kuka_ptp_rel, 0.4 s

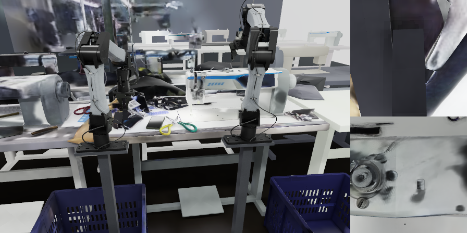R joints -12 76 98 -84 -5 -11, 272 -349 312, 49 0 -87, 2 -100 1, 85. L joints -17 90 64 -65 -1 -21, 248 235 86, -2 2 -100, 7 -100 -3, 19. Camera -914 86 510, 92 -8 -38, -9 -100 -1

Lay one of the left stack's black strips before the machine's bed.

R: GRIP(86.0)
L: PTP_REL {A1 -0.27, A2 -0.07, A3 -0.10, A4 0.21, A5 -0.16, A6 -0.07}
L: GRIP(15.8)
